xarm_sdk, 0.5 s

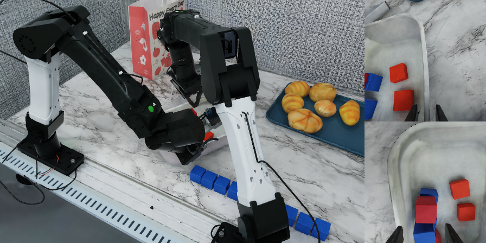R 310 27 110, 18 -10 -98, -53 -85 -1, 44. L 192 -68 69, 74 -24 -63, -49 -83 -27, 20. Camera -366 -326 658, 67 38 -64, 49 -87 0
right.set_servo_cartesian([310.0, 26.7, 109.9, -179.5, -12.1, -32.3])
right.set_gripper_position(390)
left.set_servo_cartesian([191.9, -67.9, 69.2, -156.5, -47.0, -48.5])
left.set_gripper_position(184)

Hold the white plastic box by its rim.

left.set_servo_cartesian([194.5, -69.3, 62.1, -156.3, -47.6, -49.1])
left.set_gripper_position(178)
